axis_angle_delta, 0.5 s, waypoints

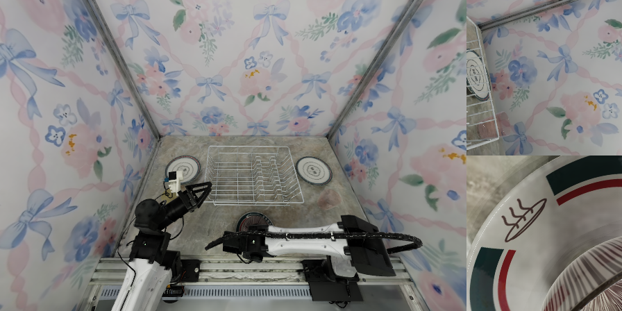R 89 -9 56, 24 -8 -97, 93 -26 25, 10. L 213 161 290, 61 -79 4, -25 -14 96, 72. Camera -49 75 796, 62 0 -78, 0 -100 0

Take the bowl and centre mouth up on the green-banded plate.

right position: -1.1 -0.5 4.1; rotation: -0.85 0.52 -0.02 2.5; gripper: 2.8
left gripper: 7.3
